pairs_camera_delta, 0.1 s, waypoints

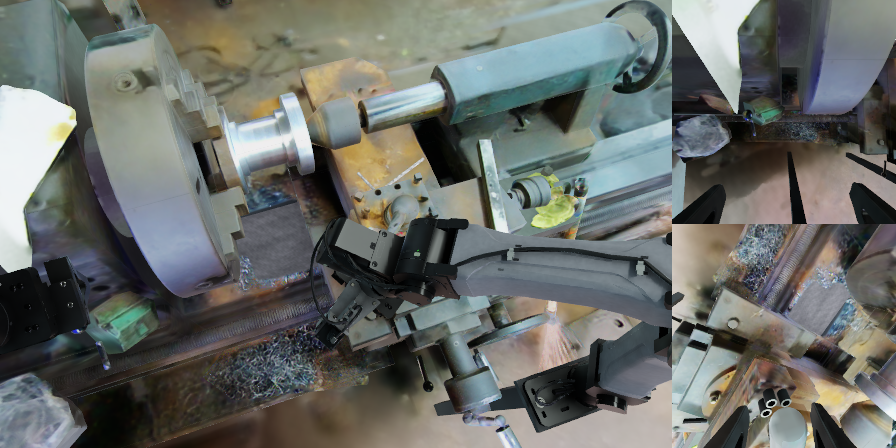R 35 91 702, -24 18 95, -75 -66 -6, 45. L -316 79 465, -14 -5 99, 95 -30 12, 92. Camera 893, 0 -41 -91

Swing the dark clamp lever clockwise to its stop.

R: position x=+0 y=+0 z=+0 rotation rx=-0.1 ry=+0.3 rz=+0.2 grip=-14
